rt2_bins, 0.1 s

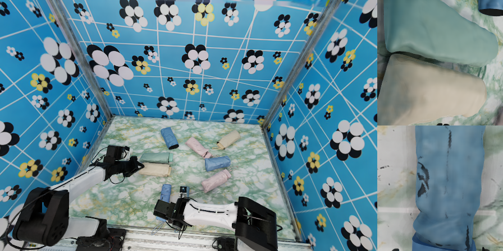R 106 -39 39, 24 2 -97, -1 -100 -2, 62. L 314 195 85, 45 -53 -72, 26 -69 67, 0. Camera -75 -69 874, 67 3 -74, 7 -100 2

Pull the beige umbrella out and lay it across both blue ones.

0 126 128 136 127 128 132 78 128 128 128 128 128 128 255
